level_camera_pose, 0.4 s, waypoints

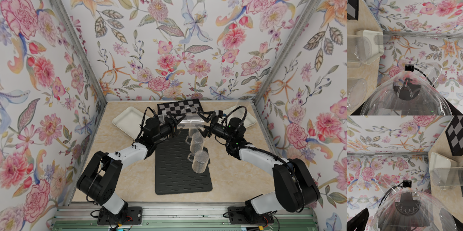R 125 637 498, -82 2 57, 1 100 -2, 91. L 48 646 499, 82 4 57, 1 -100 7, 71. Camera 901, 0 77 64, 100 0 0
R531659375418502557501600498091 L512662375582504557501400507071

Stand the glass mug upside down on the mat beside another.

R555662375433516573527596504092 L503659374582516555519402500031
